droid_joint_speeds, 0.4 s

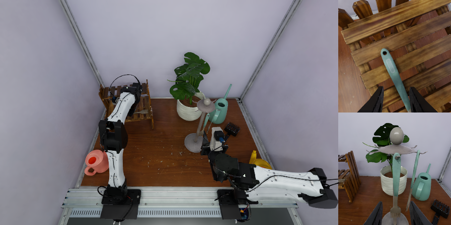R joints 78 50 41 2 76 6, 203 -124 339, 100 5 -4, 5 -100 2, 38. L joints -7 123 120 -78 -29 -81, 453 329 177, 19 47 -86, 96 -26 7, 38. Camera -116 52 883, 63 0 -78, 0 -100 0

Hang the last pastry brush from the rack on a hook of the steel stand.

[0.00, 0.00, 0.00, 0.00, 0.00, 0.00, 0.58, 0.00, 0.01, 0.01, -0.01, 0.00, 0.00, 0.58]
